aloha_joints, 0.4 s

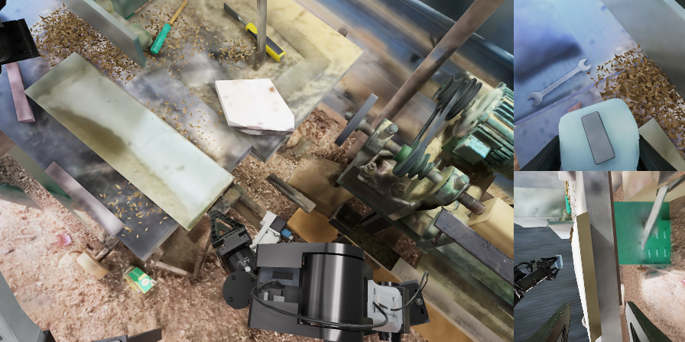R joints 73 126 17 83 50 110, 215 -12 11, 90 34 -28, -26 -10 -96, 52. L joints 5 134 113 -26 -2 -4, 615 343 106, 67 10 -73, 17 -99 1, 64. Camera 57 1 729, 33 -14 -93, -17 -98 9
[0.090, 2.336, 1.967, -0.453, -0.043, -0.065, 0.70, 1.280, 2.197, 0.305, 1.444, 0.868, 1.920, 0.57]

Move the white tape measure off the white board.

[0.050, 2.652, 2.384, -0.556, -0.011, -0.007, 0.59, 1.280, 2.197, 0.305, 1.444, 0.868, 1.920, 0.57]
